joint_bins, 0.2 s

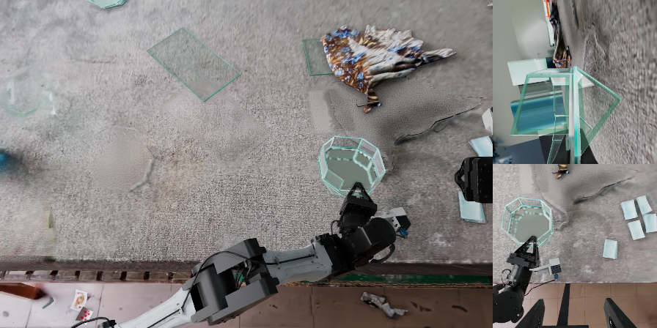R joints -12 76 97 -84 -5 -12, 271 -350 311, 47 -1 -89, 1 -100 2, 59. L joints -68 150 105 22 -54 74, 363 -218 61, 95 -20 -23, -21 10 -97, 7. Camera 5 2 867, 47 5 -88, 2 -100 -5

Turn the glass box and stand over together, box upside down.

128 128 128 128 128 128 163 130 125 125 124 130 129 0
